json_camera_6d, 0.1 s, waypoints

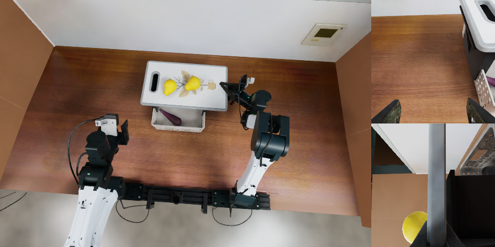R 162 -172 889, -80 -58 19, -4 36 93, 10. L -266 -5 796, 5 -70 71, 100 6 -1, 56. Camera 945, 0 -33 -94
{"right": {"position": [0.162, -0.172, 0.889], "rotation": [0.604, -0.736, 0.304, -0.037, 0.356, 0.934], "gripper": 0.010}, "left": {"position": [-0.266, -0.005, 0.796], "rotation": [0.030, -0.713, -0.700, 0.998, 0.057, -0.015], "gripper": 0.056}}

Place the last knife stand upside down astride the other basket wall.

{"right": {"position": [0.161, -0.166, 0.896], "rotation": [0.598, -0.749, 0.287, -0.020, 0.344, 0.939], "gripper": 0.001}, "left": {"position": [-0.267, -0.004, 0.797], "rotation": [0.029, -0.713, -0.700, 0.998, 0.055, -0.015], "gripper": 0.056}}
